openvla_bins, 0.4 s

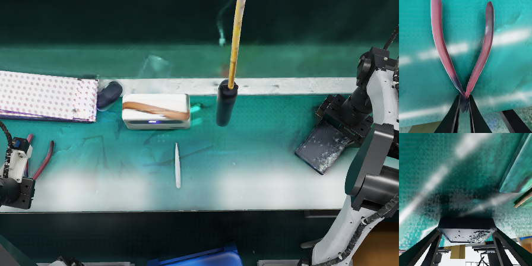R 319 2 1071, -19 48 86, 79 60 -16, 85. L -402 129 1037, 5 7 100, 98 17 -6, 17. Camera 1054, 0 -26 -97

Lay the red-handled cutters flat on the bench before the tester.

110 120 113 131 128 129 121 141 122 114 129 139 173 0
